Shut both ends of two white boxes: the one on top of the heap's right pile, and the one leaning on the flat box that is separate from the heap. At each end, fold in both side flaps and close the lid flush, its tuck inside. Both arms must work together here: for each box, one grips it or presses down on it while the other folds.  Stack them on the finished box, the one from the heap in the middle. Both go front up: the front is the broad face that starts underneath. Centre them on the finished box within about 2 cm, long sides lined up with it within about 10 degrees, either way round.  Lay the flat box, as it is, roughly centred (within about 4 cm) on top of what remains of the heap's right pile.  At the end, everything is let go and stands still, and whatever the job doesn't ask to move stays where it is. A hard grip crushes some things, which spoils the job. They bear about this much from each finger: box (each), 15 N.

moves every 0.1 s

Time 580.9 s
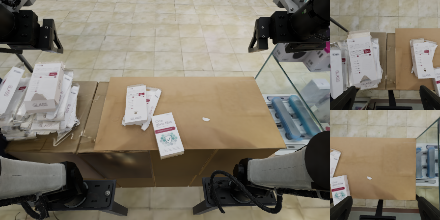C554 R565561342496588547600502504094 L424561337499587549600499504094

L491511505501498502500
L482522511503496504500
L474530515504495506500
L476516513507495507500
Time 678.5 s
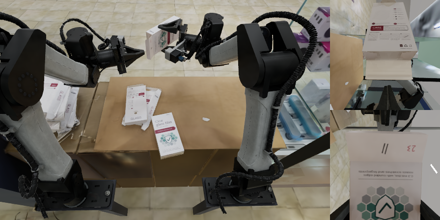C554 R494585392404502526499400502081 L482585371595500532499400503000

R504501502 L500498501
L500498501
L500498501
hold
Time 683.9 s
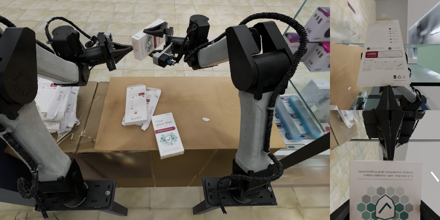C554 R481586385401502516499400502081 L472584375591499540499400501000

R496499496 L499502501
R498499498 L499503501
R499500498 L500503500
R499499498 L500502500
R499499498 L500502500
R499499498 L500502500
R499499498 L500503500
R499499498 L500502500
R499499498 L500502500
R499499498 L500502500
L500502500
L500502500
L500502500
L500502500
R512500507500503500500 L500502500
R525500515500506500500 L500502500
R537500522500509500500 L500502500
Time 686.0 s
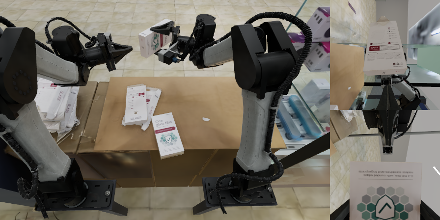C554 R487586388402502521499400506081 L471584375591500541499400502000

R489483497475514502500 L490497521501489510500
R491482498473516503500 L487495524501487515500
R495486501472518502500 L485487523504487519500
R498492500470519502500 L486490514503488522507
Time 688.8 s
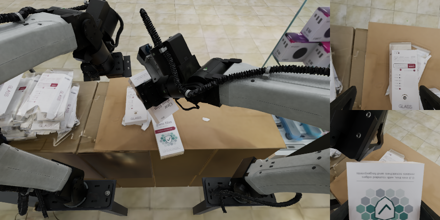C554 R487594336450568553574503567081 L457597353498590544599496513093

R525504486490530509500 L506503487497503499500
R530513487489530506500 L503502491498502499500
R532521489488529502500 L503501492
R529521494490525500500 L503499495
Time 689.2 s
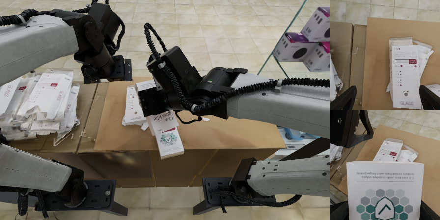C554 R491597328456572553587518547081 L457598350498591541599498511093

R524520499493521497500 L504497497
R521518503495517496500 L503498498
R518518505496514495500 L502500499
R517520505497512494500
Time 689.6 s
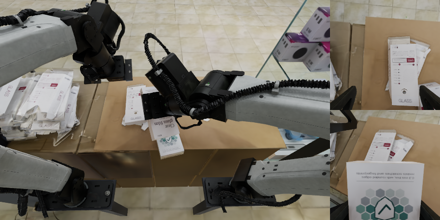C554 R493601326462576553591521536081 L458597349499591542599497510093

R516520505497510493500
R515518505498509493500
R514516506499509493500
R514516506499508493500
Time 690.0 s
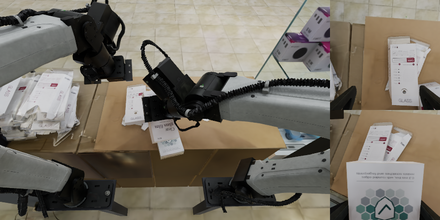C554 R494605326466580550593520532081 L458598349499591541599496510093

R514516506499508493500
R514513507500508494500
R514510507501507494500
R514508507502506495500
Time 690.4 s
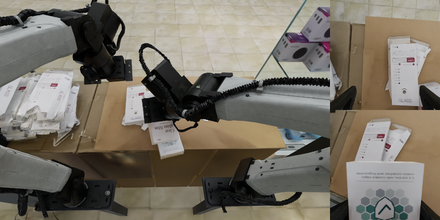C554 R494607326468581549594519530081 L458598349499591541599497510093

R513508507502506495500
R513507507502506495500
R512506508502506495500
R511505507502505495500
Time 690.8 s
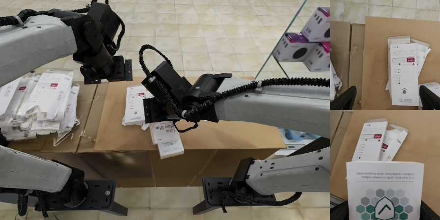C554 R495608326470581551595517528081 L458598349499591541599497510093

R509505505501504496500
R506503502500502498500
R503501501
hold
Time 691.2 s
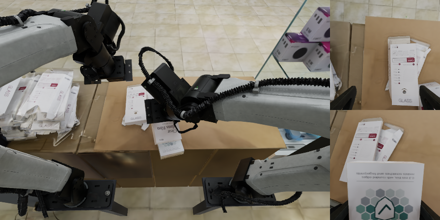C554 R497609327474581552595515526081 L458598349499591541599497510093

hold
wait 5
R499507500499499498500
R500514499497500495500
R500523499495499493500
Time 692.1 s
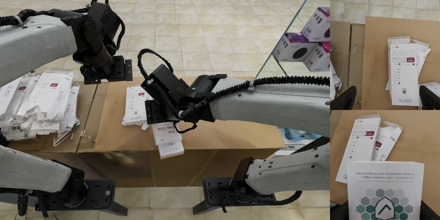C554 R497611327477583550596512525081 L458598349499591541599497510093

R501526498495499492500
R500525497495499492500
R500523496495499493500
R500520496496498494500
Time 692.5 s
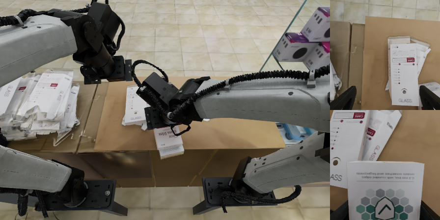C554 R498620326485588545597505525081 L458598349499591541599497510093

R499517495497498495500
R499513495497498496500
R499512495498498496500
R499510496498498497500
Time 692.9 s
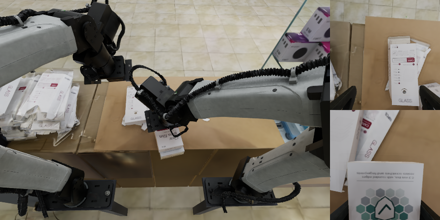C554 R499623326488590542597501524081 L458598349499591541599496510093

R499510496498498497500
R499510496498498497500
R498509496498498497500
R498508496498498497500
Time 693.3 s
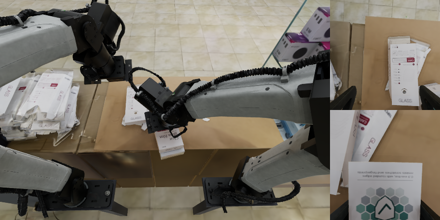C554 R499625326490590542597500524081 L458598349499591541599496510093

R498506495499498498500
R498504495499498499514
R498503496499498499505
R498503496499498499509
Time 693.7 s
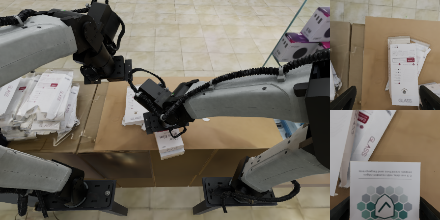C554 R499626326490591541597499524090 L458598349499591541599496510093

R498503496
R498500497500498500505
R498497498
R498489501502500503500
